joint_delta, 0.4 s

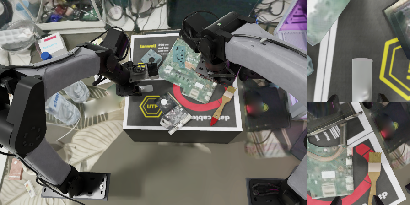R joints 38 108 91 -70 18 65, 315 -128 107, 20 -22 -95, -47 -87 11, 37. L joints -21 106 66 -37 20 58, 323 130 22, 6 -37 -93, -99 -15 0, 48. Camera 1 -4 701, 36 11 -93, 4 -99 -10

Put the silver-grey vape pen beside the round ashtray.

R450616719385501383531 L500503498493500501487
